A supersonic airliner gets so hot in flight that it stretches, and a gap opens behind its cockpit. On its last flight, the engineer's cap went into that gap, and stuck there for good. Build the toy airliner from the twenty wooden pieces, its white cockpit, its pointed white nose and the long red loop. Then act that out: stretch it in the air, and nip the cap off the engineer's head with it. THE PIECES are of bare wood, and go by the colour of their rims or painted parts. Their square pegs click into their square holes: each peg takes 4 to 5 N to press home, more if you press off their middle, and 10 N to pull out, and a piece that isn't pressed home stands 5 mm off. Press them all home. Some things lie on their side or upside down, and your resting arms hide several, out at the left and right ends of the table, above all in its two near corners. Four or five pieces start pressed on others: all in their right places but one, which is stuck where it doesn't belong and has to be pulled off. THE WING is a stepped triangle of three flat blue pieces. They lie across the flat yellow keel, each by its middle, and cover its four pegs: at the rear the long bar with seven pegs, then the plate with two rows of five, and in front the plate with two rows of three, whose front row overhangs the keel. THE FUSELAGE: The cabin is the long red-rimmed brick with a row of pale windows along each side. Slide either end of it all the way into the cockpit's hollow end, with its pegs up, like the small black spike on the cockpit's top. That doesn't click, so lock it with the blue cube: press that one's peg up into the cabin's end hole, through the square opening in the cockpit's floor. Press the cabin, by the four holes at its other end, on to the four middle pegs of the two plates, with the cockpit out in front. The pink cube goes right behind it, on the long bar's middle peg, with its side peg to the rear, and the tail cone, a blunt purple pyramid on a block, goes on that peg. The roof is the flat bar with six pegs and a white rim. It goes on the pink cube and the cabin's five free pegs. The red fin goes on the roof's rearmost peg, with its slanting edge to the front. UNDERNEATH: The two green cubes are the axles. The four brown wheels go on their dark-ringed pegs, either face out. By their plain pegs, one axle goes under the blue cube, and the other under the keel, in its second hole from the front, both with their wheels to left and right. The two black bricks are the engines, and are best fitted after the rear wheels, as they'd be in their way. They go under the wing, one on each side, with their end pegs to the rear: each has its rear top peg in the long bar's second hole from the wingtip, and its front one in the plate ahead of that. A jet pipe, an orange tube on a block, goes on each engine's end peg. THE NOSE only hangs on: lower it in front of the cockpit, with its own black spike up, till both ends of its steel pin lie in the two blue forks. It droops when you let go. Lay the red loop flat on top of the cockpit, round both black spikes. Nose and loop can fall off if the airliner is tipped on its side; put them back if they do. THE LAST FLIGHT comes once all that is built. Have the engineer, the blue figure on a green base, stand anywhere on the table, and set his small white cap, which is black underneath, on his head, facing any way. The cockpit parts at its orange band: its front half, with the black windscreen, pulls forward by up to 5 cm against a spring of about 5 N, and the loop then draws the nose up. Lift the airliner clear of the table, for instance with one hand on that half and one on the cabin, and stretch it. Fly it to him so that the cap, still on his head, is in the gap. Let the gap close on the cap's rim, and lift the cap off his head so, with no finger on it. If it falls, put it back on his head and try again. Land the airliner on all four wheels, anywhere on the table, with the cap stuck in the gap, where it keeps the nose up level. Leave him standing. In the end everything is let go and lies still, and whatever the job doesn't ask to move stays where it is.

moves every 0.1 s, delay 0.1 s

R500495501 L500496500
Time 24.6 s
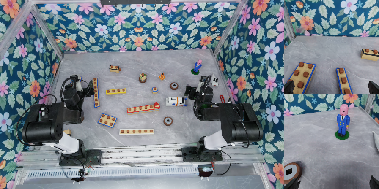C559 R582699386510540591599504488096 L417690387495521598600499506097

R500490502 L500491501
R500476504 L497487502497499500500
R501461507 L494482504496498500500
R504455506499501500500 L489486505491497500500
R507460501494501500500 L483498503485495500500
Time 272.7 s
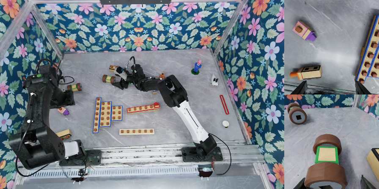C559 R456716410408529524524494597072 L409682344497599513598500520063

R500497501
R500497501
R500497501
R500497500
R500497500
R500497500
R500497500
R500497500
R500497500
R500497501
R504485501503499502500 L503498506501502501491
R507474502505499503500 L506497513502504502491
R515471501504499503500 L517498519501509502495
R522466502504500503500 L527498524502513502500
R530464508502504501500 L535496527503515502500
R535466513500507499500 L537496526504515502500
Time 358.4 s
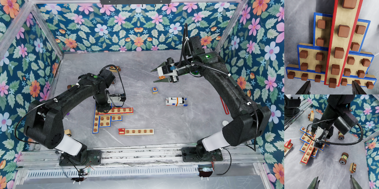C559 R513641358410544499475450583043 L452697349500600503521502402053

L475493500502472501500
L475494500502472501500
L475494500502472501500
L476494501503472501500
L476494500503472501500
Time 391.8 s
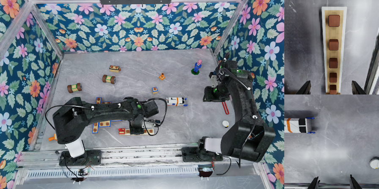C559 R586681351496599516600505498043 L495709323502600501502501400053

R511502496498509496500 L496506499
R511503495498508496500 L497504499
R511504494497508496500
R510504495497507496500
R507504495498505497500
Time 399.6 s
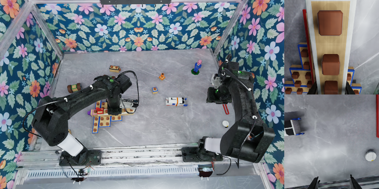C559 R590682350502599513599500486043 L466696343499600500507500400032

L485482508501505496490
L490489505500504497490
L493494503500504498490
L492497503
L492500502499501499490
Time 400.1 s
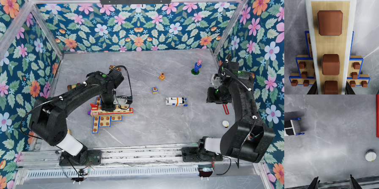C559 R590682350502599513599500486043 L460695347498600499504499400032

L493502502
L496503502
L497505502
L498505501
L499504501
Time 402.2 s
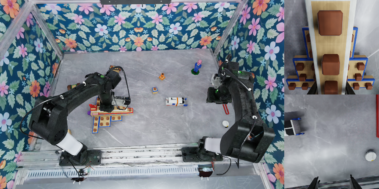C559 R590682350502599513599500486043 L458698347499600498504498400032

L499505502
L501505502
L501505501
L501506501
L501506501
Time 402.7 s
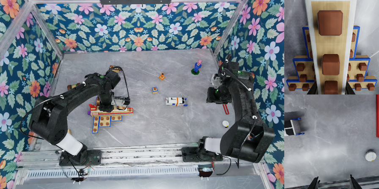C559 R590682350502599513599500486043 L457699348499600498503498400032

L501505501
L501505500
L500505500
L500505500
L500504500
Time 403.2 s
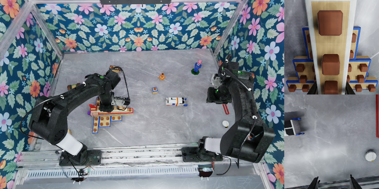C559 R590682350502599513599500486043 L457700348499600499503499400032

L500504500
L500504500
L500504500
L500504500
L500503500
L500503500
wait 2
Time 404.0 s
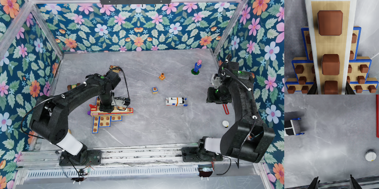C559 R590682350502599513599500486043 L457701348499600498503498400032

hold
L500503500499500501490
L499505499
L499506499497500502490
L499506498497500502490
L499507498496500502490
L498506498497500502490
L498508497496500503490
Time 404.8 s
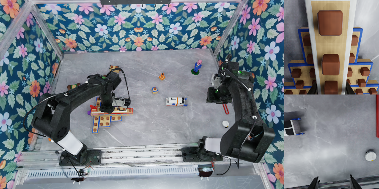C559 R590682350502599513599500486043 L457703348499600496503496400032

L497510497495500504490
L497510497495500503490
L497510497496500503490
L498504498499500502490
L499499499502500501490
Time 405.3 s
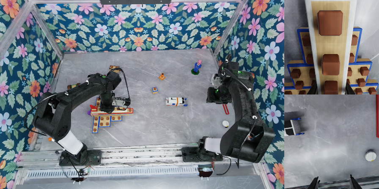C559 R590682350502599513599500486043 L457703348498600494503494400032

hold
hold
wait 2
L498499500
L498499500
L498499500
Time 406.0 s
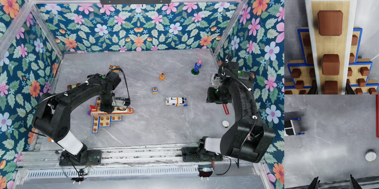C559 R590682350502599513599500486043 L457703348499600495503495400032

L498499500
L498499500
L498499500
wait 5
L497509495498500502490
L495517490497500503490
L494517490497501503490
L492523487494501504490
L490528484490501506490
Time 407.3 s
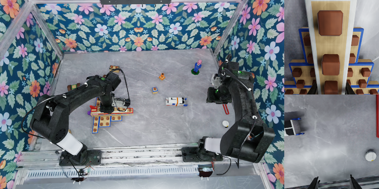C559 R590682350502599513599500486043 L457703347499600499503499400032

L489532481488500506490
L489532480487501507490
L489533480487501507490
L488535478486501507490
L486536476485501508490
L486537475484501508490
L485538473484501509490
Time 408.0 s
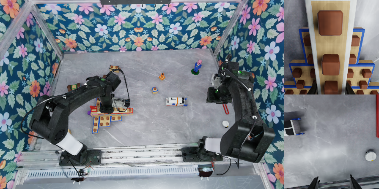C559 R590682350502599513599500486043 L457703347499600500503500400032

L484539471483501509490
L484538472483501509490
L484535472483501509490
L500500500500500500490
L500500500
L500500500
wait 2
L499501500498500500490
hold
L500501499498500500522
L501500499499501500522
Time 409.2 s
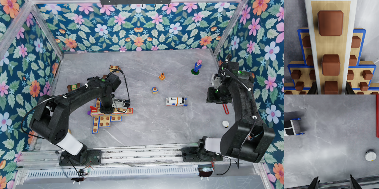C559 R590682350502599513599500486043 L457704347499600500503500400033

L501501499499501500520
L502501499
L502500499
L503500499
L503500499
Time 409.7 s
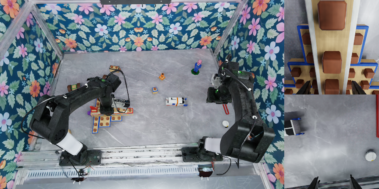C559 R590682350502599513599500486043 L456704347496600500503500400053

L503500499
L503500499
L504500499
L504500499
L504500499
L503500499
L504500499
L504500499
L504500499
L503500499
L504500499
L504500499
L504500499
L504500499
L504500499
L503500499
L503500499
L503500499
L503500499
L503500499
R498501504500497500520 L504491501501501498500
R495502508501493501520 L505482503503500497500
R492506509500488501510 L504473504503500497500
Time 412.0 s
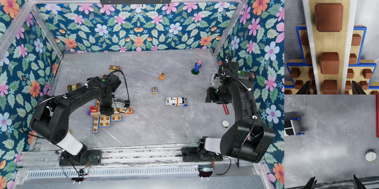C559 R590682350502599513599500486057 L456704347497600499503499400053

R489510510499483501500 L504466505504500497500
R486512512499478502500 L503469502501500498500
R485514512499475502500 L500476497498500500500
R483514513499472502500 L499480496497500501500
R482514513500471502500 L498480496
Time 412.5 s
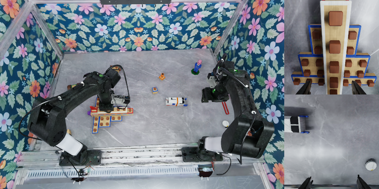C559 R587685353499599512600500506062 L457696348498600500503500400053

R481514513500470503500 L500485498
R481514512501470503500 L500490499
R480515511501470503500 L501494499
R479515510501470503500 L502495501
R479515510501470503500 L502495502
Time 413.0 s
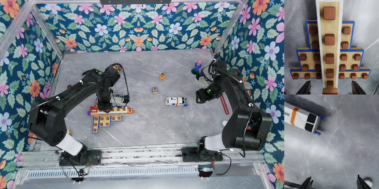C559 R581689356494599511592502539062 L456693347497600498504498400053

R479515510501470503500 L503495503
R480511513502470503500 L503495503
R480508517504470503500 L503495503
R480507517504470504500 L503495503
R480507518504470504500 L503495503
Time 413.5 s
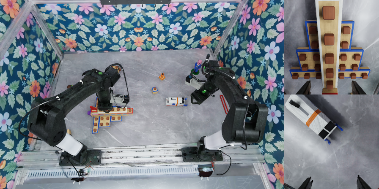C559 R575694360489599509574503567062 L456692347497600498504498400053

R479507518504470504500 L502495502
R479508517505470504500 L502497501
R478508516505470505500 L501498500
R478508516505470505500
R478509515504470505500
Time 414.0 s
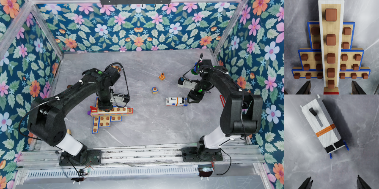C559 R569698364483598507547502588062 L457692347497600498504499400053

R477509514504470505500
R477511513504471505500
R478511511504473505500
R483508509504480505500
R487508504502485504500
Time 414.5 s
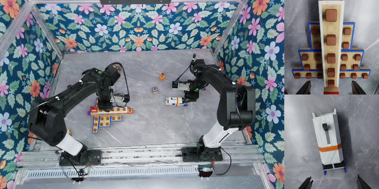C559 R563703368479598504517500599062 L457692347498600499503499400053

R490508501500489503500
R491511497498491503500
R492511495497493503500
R492512495498495503500
R491513495497496503500
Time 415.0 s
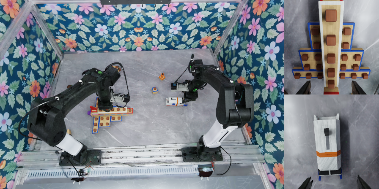C559 R562704369478597504507497600062 L457691347498600499503499400053

R491513495497496503500
R491512496497496503500
R491511495497497503500
R492510495497497503500
R492508494497497503500
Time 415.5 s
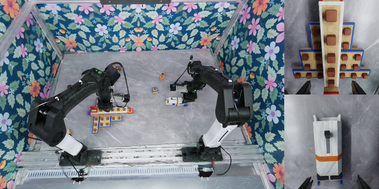C559 R561707369477597504505497600062 L457691347498600499503499400053

R493507494497498503500
R493507494496498502500
R493506494496498502500
R493506494496498502500
R494506495497498502500
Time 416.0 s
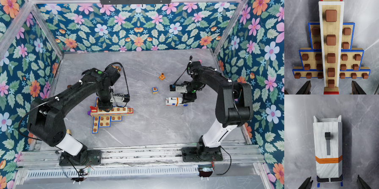C559 R561707369477597504505497600062 L457691347498600499503499400053

R494506495497498502500
R494506495497498502500
R494506494496498502500
R495506494496498502500
R494506494496498502500
R494506494496498502500
R494506495497498502500
R495506495497498502500
R495506495497498502500
R495506494496498502500
R494506494496498502500
R495506494496498502500
R495506494496498502500
R494506495497498502500
R494506495497498502500
R495506495497498502500
R495506494496498502500
R495506494496498502500
R495506494496498502500
R495506494496498502500
R495506495497498502500
R495504496497498502500
R495503496498498502500 L500500500501500499500
R495503496498498502500
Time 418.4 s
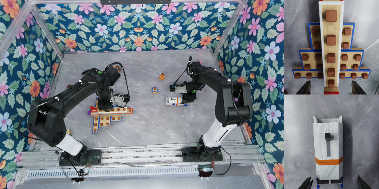C559 R560708369477597504505497600062 L457691347498600499503499400053

R495503496498498502500
R495503496498498502500
R495503496498498502500 L500502500
R495503496498499502500 L500502500
R497502497 L500502500
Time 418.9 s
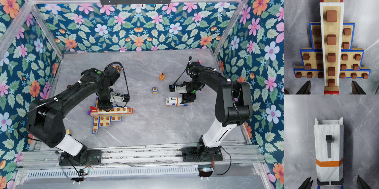C559 R560708369476597503504498600062 L457691347499600500503500400053

R499501498 L500502500
L500502500
L500502500
L500502500
L499502500
L499502500
L499502499
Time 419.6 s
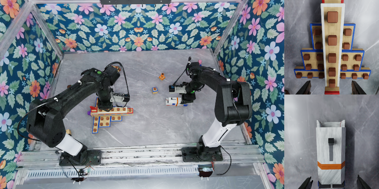C559 R559709368475597502503499600062 L457691348499600500503500400053

L499502499
L499502499
L499502499
L499502499
L499502499
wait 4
R495508499499500501500
R491514497498500502500
R488517497498500503500
R488517500
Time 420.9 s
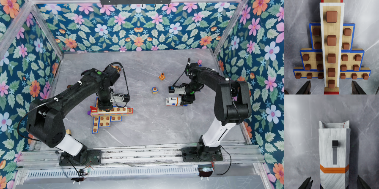C559 R558711367474597499503502600062 L457691347499600500503500400053

R491513504
R493510506503501501500
R496507507504501500500
R498505508504501499500
R498505507504501499500
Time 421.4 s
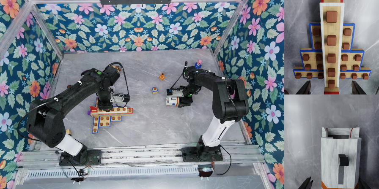C559 R556716366473596498501502600062 L457691347499600500503500400053

R498507506503501499500
R498507504
R498507504
R498505504
R498504504
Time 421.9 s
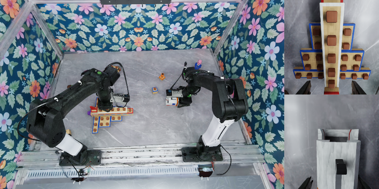C559 R556718367473596500501501600062 L457691347499600500503500400053

R499503503
R499503503
R499502502
R499502502
R499502502
R499502502
R499502503
R500502503
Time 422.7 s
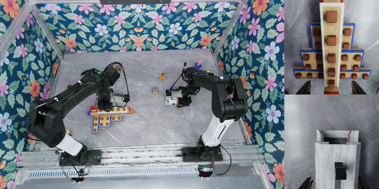C559 R555718367473596500501500600062 L457691347499600500503500400053

R500501502
R501501502
R501501502
R501501502
R501501502
R501501502
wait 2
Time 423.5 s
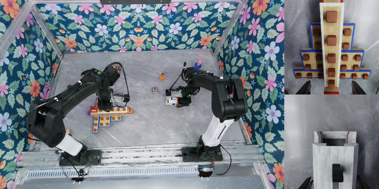C559 R555718368473596501502500600062 L457691347499600500503500400053

hold
hold
R500500500500500500460
R500500499500500500460
R500500500500500500460
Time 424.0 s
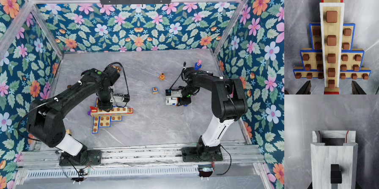C559 R556718368474596501502499600042 L457691347499600500503500400053

R500500499500500500461
R500500499500500500460
R500500499500500500460
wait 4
R499491503502500500490 L496496500501497500500
R499481506504500500490 L492492499501494500500
R499472506504500501490 L488488501502489499500
R498463506504500501490 L484483503503484498500
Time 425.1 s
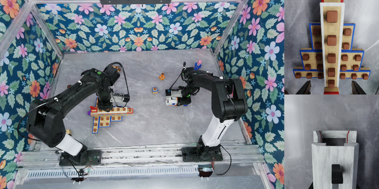C559 R556718367474597501503500600041 L457691347499600500505500400053

R491456505504500500490 L479479503504479498500
R484453502504500500490 L477477502504476498500
R473463491502499500490 L478477501504475497500
R468473482499500500490 L480478500503476497500
R473482483 L485480500503480497500
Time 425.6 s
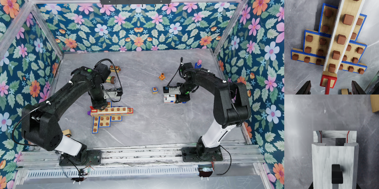C559 R550708366475597503500497600041 L448687348500600501530501405053

R470487487500502501490 L487481499503482497500
R467490490502502502490 L486481499504482497500
R461490491504501503490 L485481499504482497500
R460494490503501502490 L484481499504481498500
R461497492503502502490 L485481499504482498500
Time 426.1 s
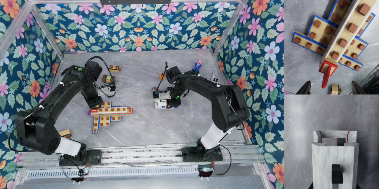C559 R536707357476597498497502600041 L443683347501600503550502414053

R461501492501503502490 L485481499504482498500
R472501496501504502490 L489483499504486498500
R470500499502504503490 L488483499504485498500
R465497501503503504490 L487483498504483499500
R461494501504502504490 L485483498505482499500
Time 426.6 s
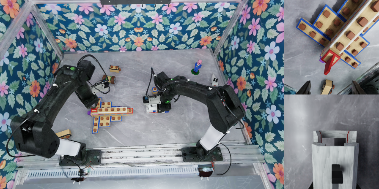C559 R524709351476597497497502600041 L438681346502600504566501425053

R464497497502501504490 L482486496504479499500
R468498497502502504490 L479491494503477499500
R474499503502502505490 L476494499504474499500
R478500507503502505490 L476497503505474498500
R484499511503502504490 L477498504505473498500
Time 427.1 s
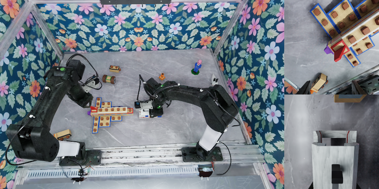C559 R514712345476597495496504600041 L430679345502600506584502445053

R486497511503501504490 L477498505506473498500
R488495510503501504490 L477498504506473498500
R488493510503500504490 L476498503506473499500
R489492510504500504490 L476498502506473499500
R490492509503500504490 L476498502506474499500
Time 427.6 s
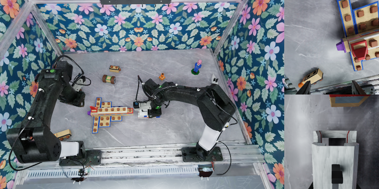C559 R512714346476597496497504600041 L421680345501600508597501476053

R490492509503500504490 L477498501506475499500
R491492509503500504490 L480497501506477500500
R491492509503500503490 L483497501506481500500
R491492509503500503490 L489496502506487501500
R491492509503500503490 L490496502505489501500
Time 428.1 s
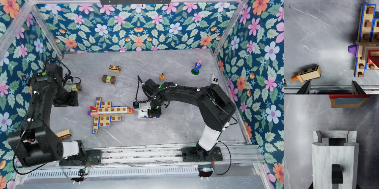C559 R512714346476597496497503600041 L413682344500599511600500504053

R491492509503500504490 L490496502505490501500
R491492509503500504490 L488496501505488501500
R491492508503500503490 L489496500505489501500
R491492508503500503490 L490496501503491502500
R491492508503500503490 L490497501502493502500
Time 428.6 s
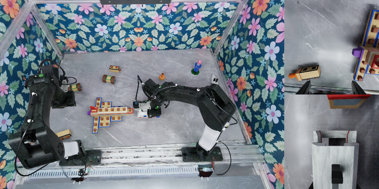C559 R512713346476597496497503600041 L411682343499599512599499515053

R492492508503500503490 L492497501501495502500
R492492508503500503490 L492497502501496502500
R492493508503500503490 L494497502501497502500
R492493508503500503490 L494496502502498502500
R492492508503500503490 L495496502502498503500
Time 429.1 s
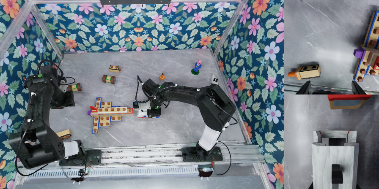C559 R512713346476597496497503600041 L410682343499599512598499518053

R492492508502500503490 L495496502502498503500
R492493508502500503490 L495496502502498503500
R492493508502500503490 L495496502502498503500
R493493507502500503490 L495496502502498503500
R493493507502500503490 L495496502502499502500
R493493507502500503490 L496496502
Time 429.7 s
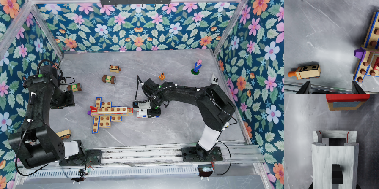C559 R511713346476597497498503600041 L409682343499599512598499519053

R493493507502500503490 L497496502
R493493507502500503490 L497496502
R494494507502500503490 L497496502
R496496505 L497496502
R498498502 L498496502
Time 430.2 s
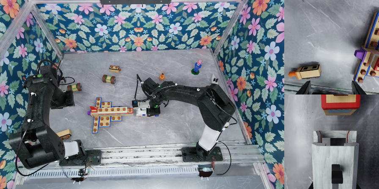C559 R510712348474597498497501600041 L409682343498599512598499520053

R498498501 L498496502
R498498501 L499497502
R498498501 L499497501
R499498502 L500497501
R498498502 L500497501
R498498501 L500497501
R499498501 L500497501
R499498501 L500497501
R499498501 L500498501
R499498501
R499498501
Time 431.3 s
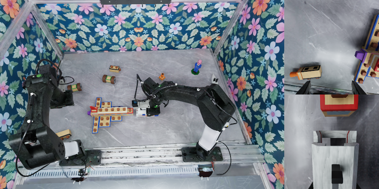C559 R510712348474597498497501600041 L409682344497599513598500520053

R499498501
R496499502
R494499504500499501490
R493500504
R494501502
R495503498
R495502497
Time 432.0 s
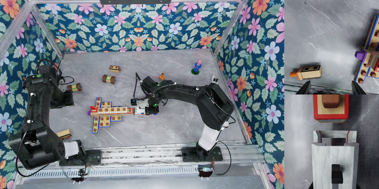C559 R508711349473596499497500600041 L409682344497599513598500520053

R495502497
R495502497
R496502497
R497502497
R498502497
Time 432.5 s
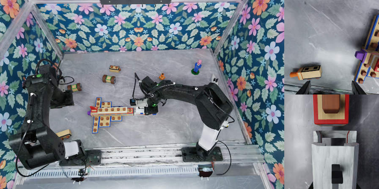C559 R507711349473596499497500600041 L409682344497599513598500520053

R498502498
R498502497
R498502497
R499502497
R499502497
R499502497
R499502497
R499502497
R499502498
R499502498
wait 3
